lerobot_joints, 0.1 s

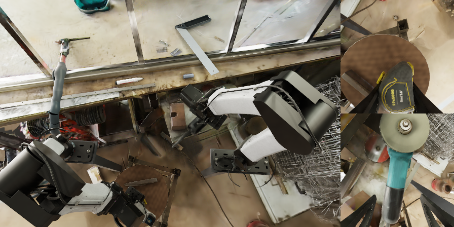R joints 47 90 31 -29 25 81, 193 -217 102, 33 -26 -91, -58 -82 3, 90. L joints -125 121 39 8 -1 -6, -178 58 4, -14 -24 -96, -88 48 1, 55. Camera -101 -67 823, 37 2 -93, 6 -100 0
{"right_j1.pos": 47.0, "right_j2.pos": 90.5, "right_j3.pos": 31.4, "right_j4.pos": -29.0, "right_j5.pos": 25.1, "right_j6.pos": 81.3, "right_grip.pos": 95, "left_j1.pos": -124.7, "left_j2.pos": 120.9, "left_j3.pos": 39.2, "left_j4.pos": 7.7, "left_j5.pos": -0.9, "left_j6.pos": -6.2, "left_grip.pos": 58}

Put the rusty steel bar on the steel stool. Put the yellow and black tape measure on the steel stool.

{"right_j1.pos": 44.9, "right_j2.pos": 92.6, "right_j3.pos": 33.0, "right_j4.pos": -28.7, "right_j5.pos": 27.0, "right_j6.pos": 84.3, "right_grip.pos": 95, "left_j1.pos": -124.9, "left_j2.pos": 123.8, "left_j3.pos": 38.6, "left_j4.pos": 11.6, "left_j5.pos": -1.8, "left_j6.pos": -6.3, "left_grip.pos": 15}
